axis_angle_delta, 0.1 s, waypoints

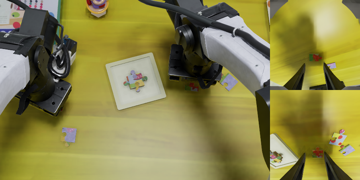R 297 -104 21, 2 1 -100, -12 -99 -1, 45. L 240 189 35, -2 0 -100, -44 -90 1, 45. Camera 1 0 853, 31 1 -95, 0 -100 -2

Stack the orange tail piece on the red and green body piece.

right position: -1.2 -0.5 -0.9; rotation: -0.39 0.92 -0.04 2.7; gripper: 4.6
left rotation: -0.43 -0.58 -0.69 0.2; gripper: 4.6
